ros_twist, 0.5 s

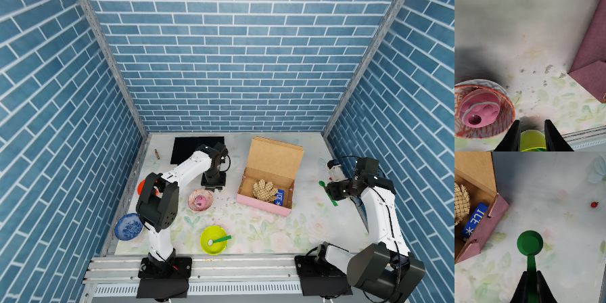R 248 -357 181, 45 12 -88, 25 -97 -1, 11. L 288 109 114, -5 -14 -99, -9 -99 14, 27. Camera -135 77 889, 64 -2 -77, -1 -100 1

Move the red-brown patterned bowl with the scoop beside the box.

right_twist: {linear: {x: 0.000, y: 0.000, z: 0.000}, angular: {x: 0.00, y: 0.00, z: 0.00}}
right_gripper: {position: 0.000}
left_twist: {linear: {x: -0.010, y: 0.109, z: -0.017}, angular: {x: 0.02, y: 0.00, z: -0.12}}
left_gripper: {position: 0.027}
